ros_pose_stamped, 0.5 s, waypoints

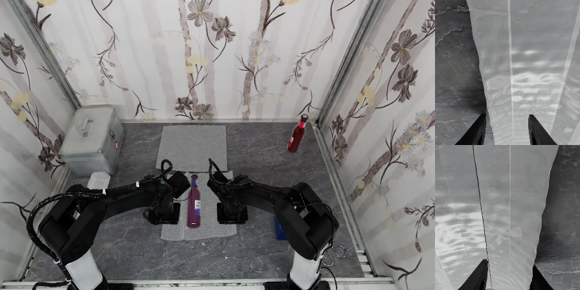R 232 -108 16, 0 1 -100, 1 -100 -1, 42. L 235 124 17, 2 5 -100, -3 -100 -5, 47. Camera -120 -48 891, 63 -1 -78, -1 -100 1
right_pose: {position: {x: 0.2316, y: -0.1080, z: 0.0159}, orientation: {x: -1.000, y: -0.006, z: 0.000, w: 0.004}}
right_gripper: {position: 0.0420}
left_pose: {position: {x: 0.2355, y: 0.1238, z: 0.0172}, orientation: {x: -0.999, y: 0.015, z: -0.012, w: 0.026}}
left_gripper: {position: 0.0470}

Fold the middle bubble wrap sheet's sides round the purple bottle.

right_pose: {position: {x: 0.2276, y: -0.1080, z: 0.0079}, orientation: {x: -0.999, y: 0.032, z: 0.008, w: -0.033}}
right_gripper: {position: 0.0479}
left_pose: {position: {x: 0.2255, y: 0.1280, z: 0.0112}, orientation: {x: -0.999, y: -0.039, z: 0.002, w: -0.035}}
left_gripper: {position: 0.0341}
